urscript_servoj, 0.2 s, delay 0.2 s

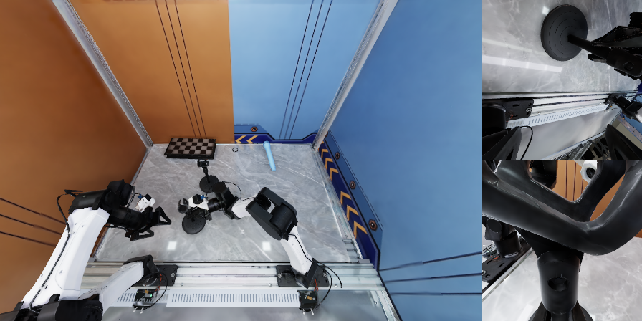R joints 50 125 64 47 -58 -13, 213 170 106, -32 94 -13, 94 33 2, 16. L joints 10 62 59 -93 29 -8, 133 247 178, 2 -49 -87, 34 -82 47, 85. Camera -56 -62 796, 64 0 -77, 0 -100 0
servoj([0.8736, 2.1840, 1.1189, 0.8227, -1.0194, -0.2192]) # right
rq_move(212) # right
servoj([0.1680, 1.0777, 1.0337, -1.6267, 0.5026, -0.1341]) # left
rq_move(23) # left

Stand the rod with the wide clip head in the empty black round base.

servoj([0.8743, 2.1896, 1.1194, 0.8152, -1.0174, -0.2144]) # right
rq_move(154) # right
rq_move(22) # left
